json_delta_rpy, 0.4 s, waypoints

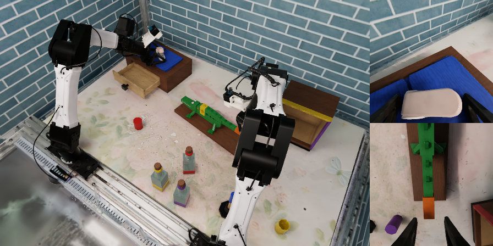R 390 -163 122, 2 17 -99, 99 -16 0, 39. L 555 332 111, 70 -52 -50, -60 -80 -1, 90. Camera -164 -296 817, 51 35 -78, 57 -82 0

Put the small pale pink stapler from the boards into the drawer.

{"right": {"position": {"x": -0.1, "y": 0.1, "z": -0.8}, "rotation": {"roll": 0.1, "pitch": 0.2, "yaw": -0.3}}, "left": {"position": {"x": -0.3, "y": 0.3, "z": 0.0}, "rotation": {"roll": 0.2, "pitch": -0.1, "yaw": 0.4}, "grip": 0.93}}
